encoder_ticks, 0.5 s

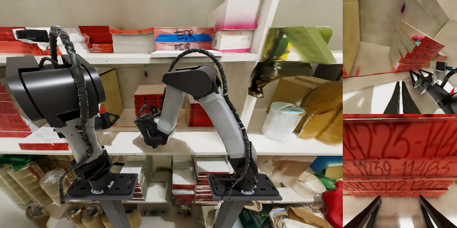R joints 63 125 50 41 59 30, 323 85 35, 96 0 -29, -1 -100 -1, 74. L joints 44 64 10 19 68 8, 257 263 124, 87 -45 -22, -33 -84 43, 6. Camera -249 2 430, 87 0 -49, 1 -100 0
2761,3470,2616,2520,2715,2390,74,2552,2773,2157,2259,2819,2134,6

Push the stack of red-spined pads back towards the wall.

2757,3496,2639,2520,2703,2387,75,2552,2773,2157,2259,2819,2134,7
